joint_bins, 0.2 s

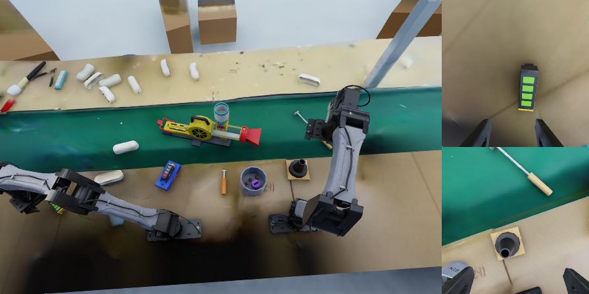R joints -22 69 79 -78 0 -2, 235 -319 233, 34 -13 -93, -34 -94 0, 92. L joints 76 140 137 -83 -4 26, 108 703 84, -6 7 -100, 76 -65 -9, 45. Camera -193 49 982, 48 -1 -88, -6 -100 -2

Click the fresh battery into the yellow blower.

128 128 128 128 128 128 255 128 128 129 128 128 127 124
